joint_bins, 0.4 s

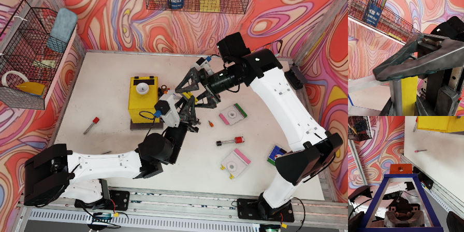R joints 30 104 114 -73 -56 36, 271 11 321, -19 84 -51, 4 -51 -86, 91. L joints -68 79 41 59 -49 -12, 259 4 328, 93 -29 22, -36 -81 45, 24. Camera -87 24 853, 48 3 -88, 6 -100 0

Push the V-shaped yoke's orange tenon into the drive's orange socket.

128 129 129 127 127 127 254 128 128 128 128 128 128 0
